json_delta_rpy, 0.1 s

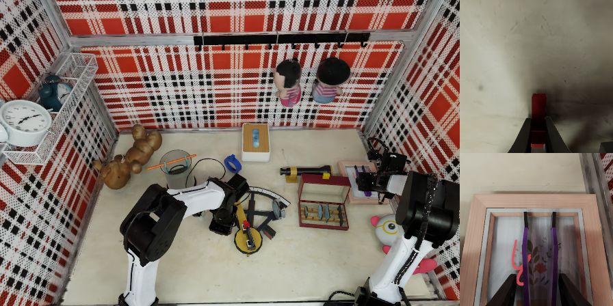R 452 -464 25, 61 -3 -79, -4 -100 1, 44. L 271 76 13, 0 -1 -100, 94 -34 0, 12. Camera -124 52 898, 64 0 -77, -1 -100 -1

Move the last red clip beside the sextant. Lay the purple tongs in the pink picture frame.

{"right": {"grip": 0.49}, "left": {"grip": 0.00}}
